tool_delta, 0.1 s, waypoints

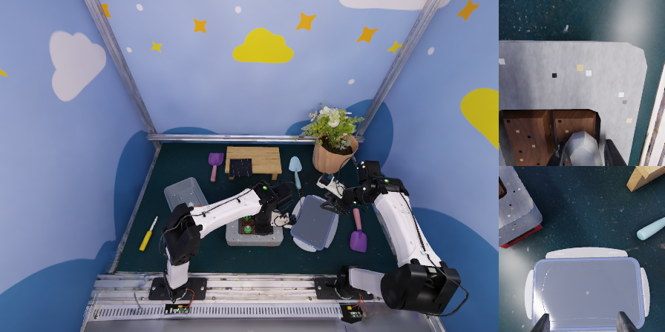R 305 676 382, -48 82 30, 52 0 86, 47. L 71 753 300, 8 100 -3, 1 -3 -100, 27. Camera 880, 2 78 63, 100 -2 0

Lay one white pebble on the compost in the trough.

R499499501501500499501 L503496501502503499513
